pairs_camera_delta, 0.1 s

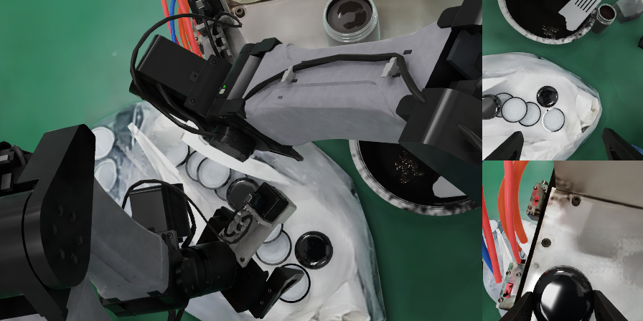R 9 -85 756, 5 -27 96, 92 -37 -15, 59. L 42 119 837, 70 -5 72, 59 62 -53, 80. Camera 1013, -25 -30 -92

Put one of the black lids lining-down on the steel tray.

R: position x=-5 y=+5 z=+8 rotation rx=-2.1 ry=-0.6 rz=-0.8 grip=-7 | L: grip=+1
